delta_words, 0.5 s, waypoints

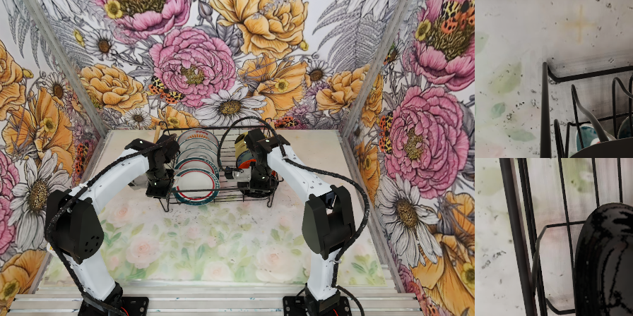R 59 749 476, -16 98 9, 5 -8 100, 15. L -247 757 454, -3 100 6, 10 -5 99, 15. Camera 882, 0 77 63, 100 0 0

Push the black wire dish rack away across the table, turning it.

R left 1 up 10 away 16 tipaway 4 tipleft 1 open 21 L left 8 up 3 near 25 tipnear 5 tipleft 1 open 21
